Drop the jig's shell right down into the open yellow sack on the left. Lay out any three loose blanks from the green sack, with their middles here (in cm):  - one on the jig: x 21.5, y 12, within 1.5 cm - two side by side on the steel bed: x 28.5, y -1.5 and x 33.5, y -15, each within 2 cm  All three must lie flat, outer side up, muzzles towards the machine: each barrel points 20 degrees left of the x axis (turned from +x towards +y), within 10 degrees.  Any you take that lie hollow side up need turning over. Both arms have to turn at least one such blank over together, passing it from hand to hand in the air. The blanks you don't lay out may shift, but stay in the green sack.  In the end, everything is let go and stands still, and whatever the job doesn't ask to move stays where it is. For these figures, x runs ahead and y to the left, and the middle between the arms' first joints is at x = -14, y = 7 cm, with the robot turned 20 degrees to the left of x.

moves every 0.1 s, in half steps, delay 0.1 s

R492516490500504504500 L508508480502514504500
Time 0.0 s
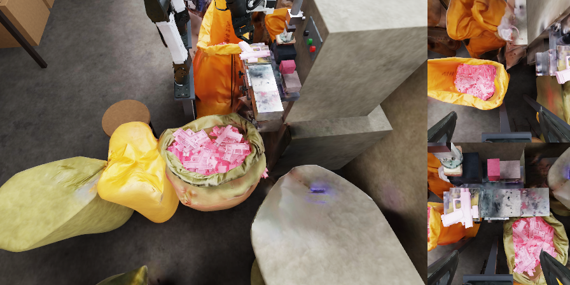C563 R530643431544590501503500400092 L522641539547588502506499400092

R482530478502508508500 L514516462504528506500
R472546466502512514500 L521524446506540510500
R465548460502516514500 L523528440506544510500
R472534470500510508500 L517524454506536508500
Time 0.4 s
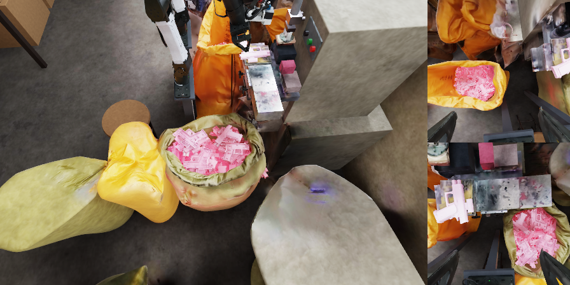C563 R525652426534594501496502400092 L525644532543590496489501401092

R470534470500510508495 L515524456504532508473
R466540464500510508495 L515522452504534508473
R463546460500512510500 L517524450504534508486
R462550462500512510500 L517524450504534508500
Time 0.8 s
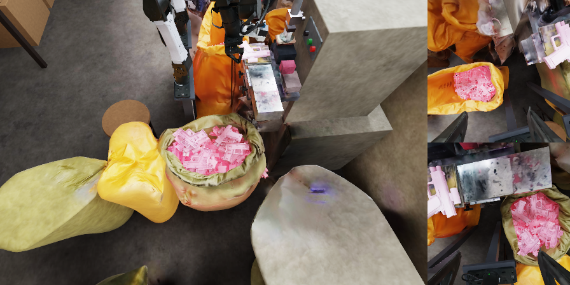C563 R520661420526597500487503401088 L527648524537593491472502404065

R460550461500512512500 L515524450504534508500
R457552459500512512500 L515524448504534508500
R472532472498506506500 L510516462502526504500
R470534472498506506500 L508514462502526504500
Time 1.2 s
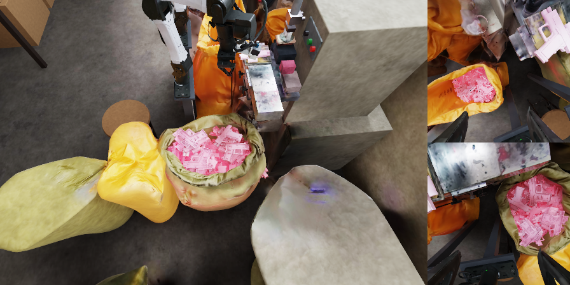C563 R513670415517599500477504403088 L529653517530595488457502410065

R466540468500508506500 L511516456502528504500
R456552461502512510500 L513524446502532506500
R468536472500508506500 L513516460500524504500
R468536472500506506500 L511516458500526502500
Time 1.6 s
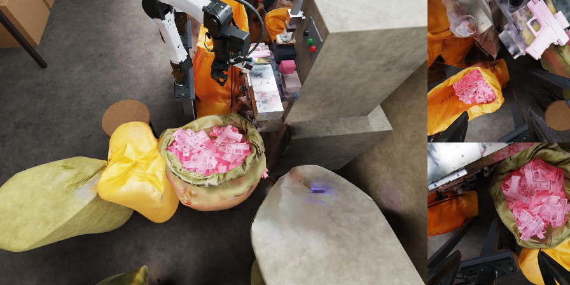C563 R507678410511599502469505405088 L530657511524596486445502416065

R464544468500508506500 L513518452500528502500
R454556463500512510500 L513526442502534504500
R466540474500506508500 L511522456500526504500
R464542476500506508500 L511524454500526504500
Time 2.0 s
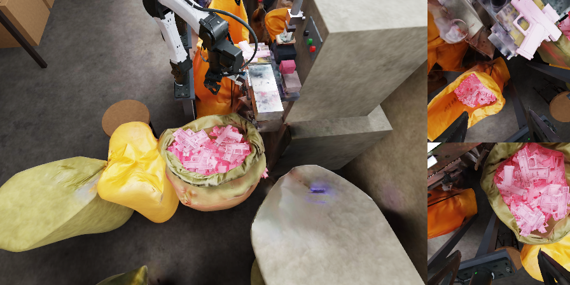C563 R501685406508600502462505407088 L531660505519597485435501424065

R460550469500510508500 L511526450500528504500
R448560467502512510500 L511536438502532504500
R462544476502508508500 L511526452500526504500
R460542477502506508500 L507530454500526504500
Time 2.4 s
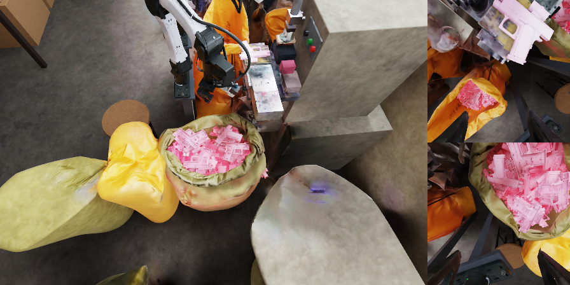C563 R494694401504600503454504411088 L533665497515598484425500433065

R458548475500508508500 L507538452502528504500
R446560473502510510500 L507546440502534504500
R460544481502506508500 L501538454502526504500
R456544483500506508500 L501540460502524504500
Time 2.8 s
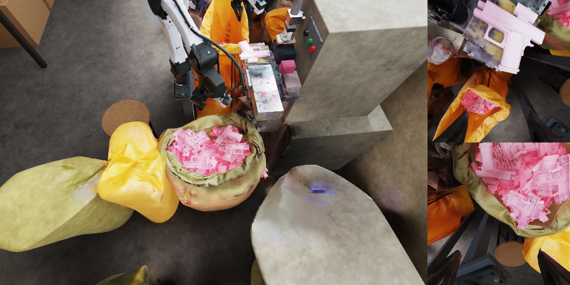C563 R487702398500600504447504415088 L534671490510598484417500445065

R454550479498508506500 L503540458502524502500
R442560479502512510500 L503550452502528502500
R456542487502506508500 L498542466502522502500
R456542489502504508500 L498534480502512502500
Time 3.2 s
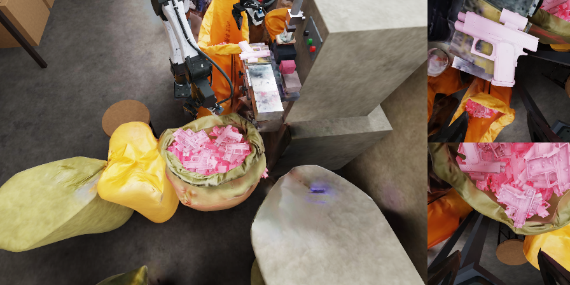C563 R479712395496600505440502420088 L534678483507599484410500456065

R452548487500506508500 L500530486500506500500
R442560489502510510500 L502534486
R438562497502508512500 L498536490
R438562501502508512500 L498532490
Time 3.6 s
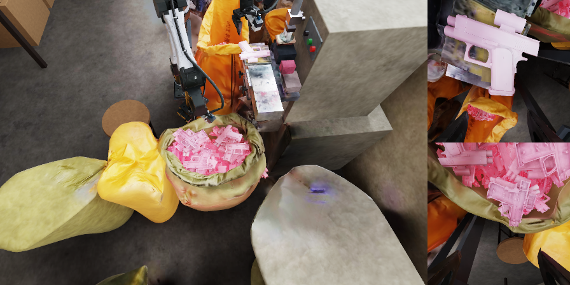C563 R471721392494600505434499425088 L535682482508598484409500458065

R442556503502506510500 L500528490
R444558511504504512500 L500522492
R446560515506500512500 L500518492
R456550519506498510500 L498514494
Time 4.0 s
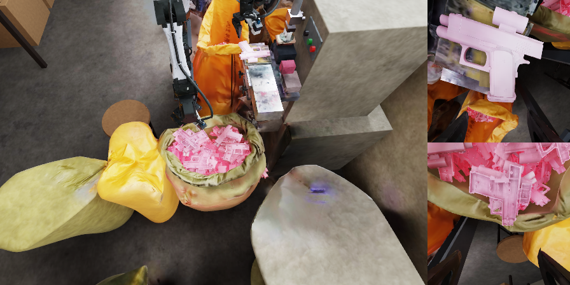C563 R463731393489599506430496429088 L535685481508598484409500458065

R462546524508496510500 L498512494
R470542522506494510500 L498510494
R474540524506494508500 L500508494
R484536514504494506500 L500508494
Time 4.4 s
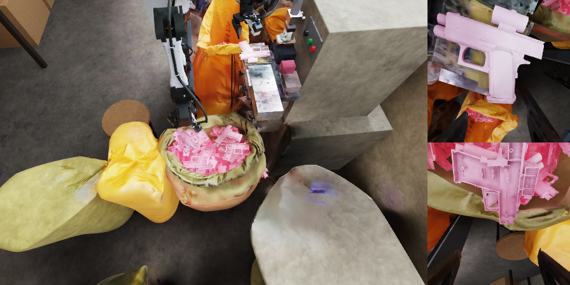C563 R458738396486599508430496429088 L535686481507598484409500458065

R492530502504496504500 L500508494
R496526498 L500506494
R498520494 L500508494
R500516490 L500508494
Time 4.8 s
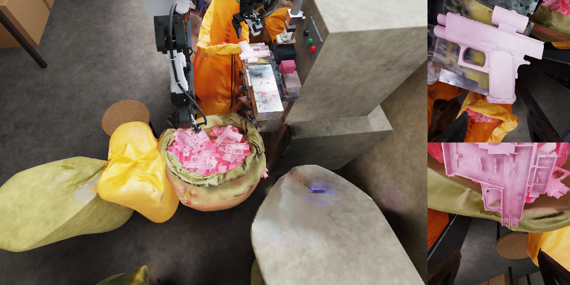C563 R457744398484598511430497428088 L535686481507598484409500458065

R502514488 L500508494
R502516488 L500506494
R500514486 L500508494
R502512486 L498506496
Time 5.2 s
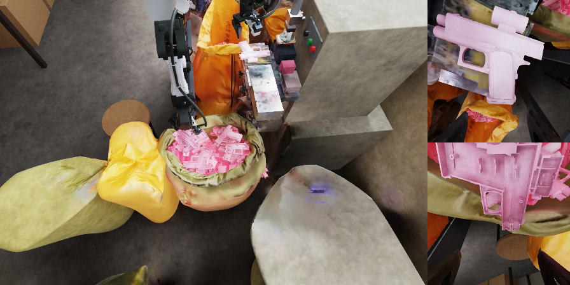C563 R457747399484598512430497428088 L535686481507598484409500459065

R502510484 L500504496
R502506482 L498504496
R502502482 L500504498
R502500482 L500504498
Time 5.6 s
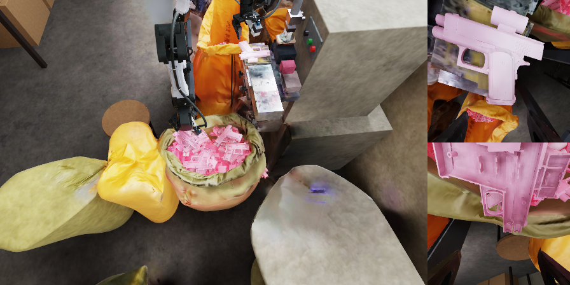C563 R457748399484598512430498428088 L535686481507598484409500459065

R502500480494498500500 L500504498
R502500480494498502500 L500504498
R502500482 L500504498
R502500484 L500504498
R502500484 L498504498
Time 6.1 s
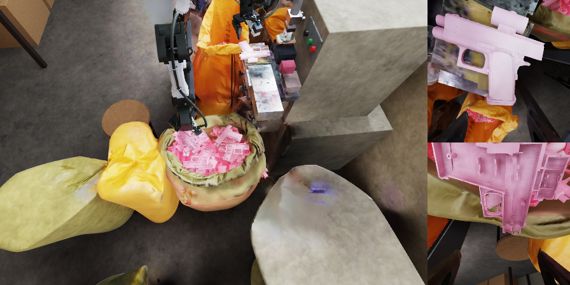C563 R457748399484598512431497428088 L535686481507598484409500459065

R502500484
R502500484
R502500486
R500500488
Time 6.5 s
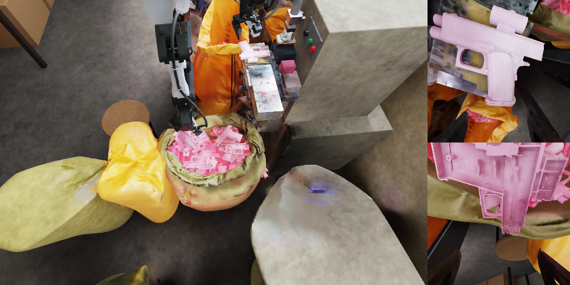C563 R457748398483598511431496428088 L535687481507599484409500459065

R500500492
R500500494
R500500494
R500500494
R500500494
hold
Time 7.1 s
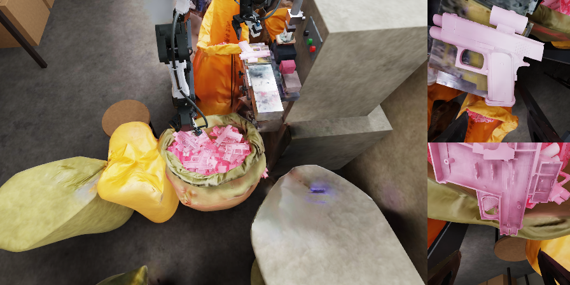C563 R458748397483598510431495428088 L535687480507599484409500459065

hold
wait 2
R504516492498500500500 L502510494
R506532486496498502500 L502522488498500500500
R510546482496498506500 L500534482
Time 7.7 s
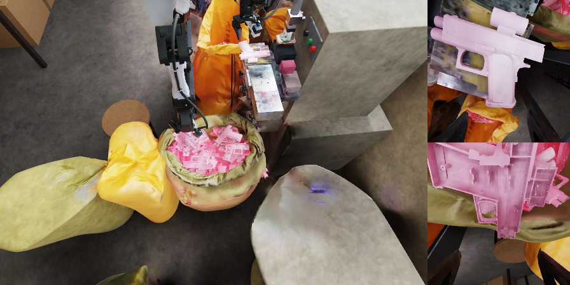C563 R458750395483598507431493428088 L535688479508598484409501459065

R510550482496498508500 L498540480498498504500
R508548486496500506500 L498538482
R504544490496502506500 L498536486
R500534500 L496526492
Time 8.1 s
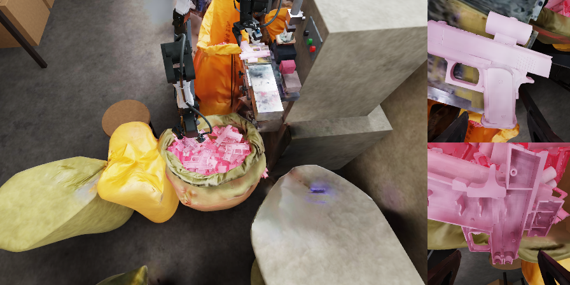C563 R460758391480598504433489427088 L536694477508598483409500459065

R500524504 L496520496
R498512506502500502460 L496510498496500502460
R500504504502500502460 L498504498496500502460
R500500502500500500475 L498502498496500502473
